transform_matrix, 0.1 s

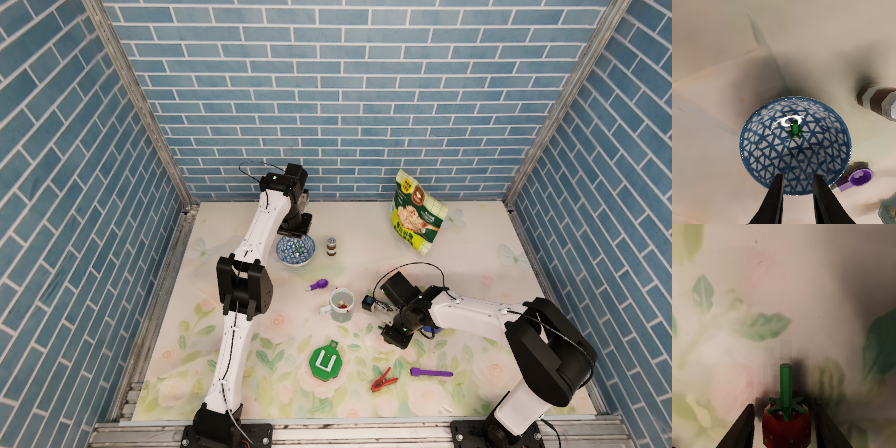R 242 -92 17, 12 20 -97, 85 -53 0, 41. L 500 171 114, 16 -4 -99, -26 -97 0, 23. Camera -112 71 916, 63 -2 -77, -2 -100 1
right matrix: 0.515 0.849 0.123 0.242 0.824 -0.529 0.201 -0.092 0.236 -0.002 -0.972 0.017; gripper: 0.041
left matrix: 0.952 -0.257 0.164 0.500 -0.254 -0.966 -0.041 0.171 0.169 -0.003 -0.986 0.114; gripper: 0.023

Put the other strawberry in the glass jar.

right matrix: 0.522 0.844 0.124 0.244 0.820 -0.537 0.200 -0.090 0.235 -0.003 -0.972 0.021; gripper: 0.032
left matrix: 0.955 -0.260 0.145 0.498 -0.257 -0.966 -0.036 0.172 0.150 -0.003 -0.989 0.107; gripper: 0.024
